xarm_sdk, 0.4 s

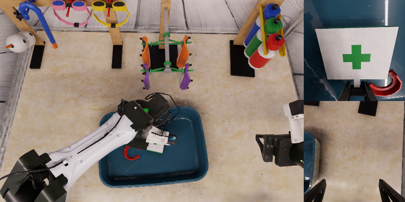R 252 -329 218, 52 6 -85, 10 -100 -1, 87. L 274 34 41, -2 -2 -100, -98 20 2, 23. Camera 154 -4 754, 34 1 -94, 2 -100 0
right.set_servo_cartesian([251.9, -329.2, 217.9, -179.4, -31.3, 5.2])
right.set_gripper_position(795)
left.set_servo_cartesian([274.4, 33.7, 40.5, 178.9, -1.7, -101.5])
left.set_gripper_position(213)

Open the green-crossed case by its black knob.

right.set_servo_cartesian([251.7, -329.2, 217.9, -179.3, -31.3, 5.2])
right.set_gripper_position(801)
left.set_servo_cartesian([267.3, -8.6, 106.8, 179.6, -12.4, -102.1])
left.set_gripper_position(92)
